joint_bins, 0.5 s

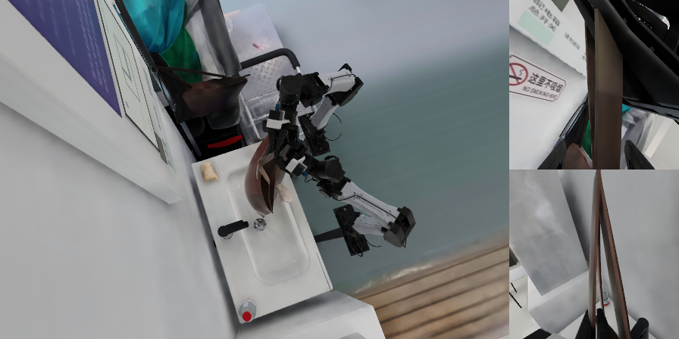R joints 15 79 113 -35 -42 11, 298 -32 570, 54 84 -2, 82 -53 -21, 7. L joints -54 73 61 34 -11 -31, 272 -91 480, 69 -62 36, -70 -47 54, 55. Camera 431 208 1438, -8 -24 -97, -95 31 0

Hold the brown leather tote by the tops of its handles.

128 128 128 128 128 128 0 130 136 137 128 130 126 147
